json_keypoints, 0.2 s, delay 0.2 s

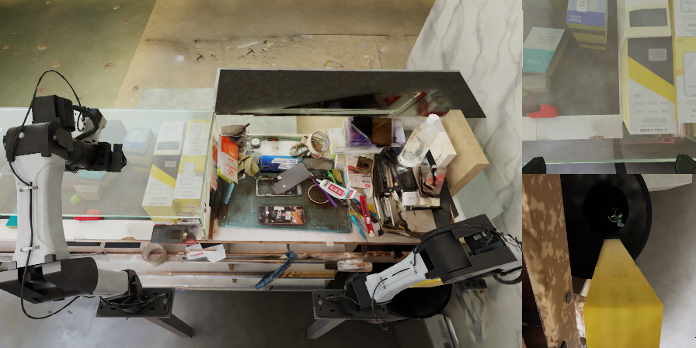R 82 -629 27, 10 -1 -99, -99 -5 -10, 21. L 281 353 323, 47 -1 -88, -1 -100 1, 92. Camera -173 -45 938, 56 0 -83, 1 -100 1
{"right": {"points": [69.8, -628.7, 146.9, 102.2, -628.5, 29.5, 61.3, -630.4, 25.5]}, "left": {"points": [223.8, 353.8, 429.0, 280.1, 296.9, 323.7, 281.3, 408.5, 323.1]}}

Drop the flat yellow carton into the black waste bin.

{"right": {"points": [73.7, -628.3, 131.6, 100.8, -625.9, 13.5, 67.0, -627.1, 10.6]}, "left": {"points": [224.6, 354.0, 427.7, 280.3, 296.7, 322.1, 281.5, 408.8, 321.4]}}
